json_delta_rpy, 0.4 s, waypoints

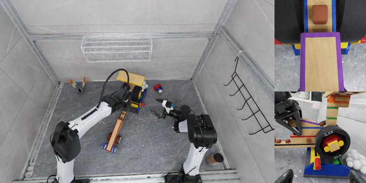R 406 -182 151, 47 88 4, 86 -47 21, 79. L 419 9 143, 51 -18 -84, -35 -94 -1, 31. Camera -67 -30 912, 61 -4 -79, -5 -100 2

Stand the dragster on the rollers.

{"right": {"position": {"x": -0.2, "y": 0.0, "z": -0.5}, "grip": 0.89}, "left": {"position": {"x": -2.0, "y": 0.1, "z": -8.0}, "rotation": {"roll": -0.5, "pitch": -1.4, "yaw": -0.3}, "grip": 0.00}}
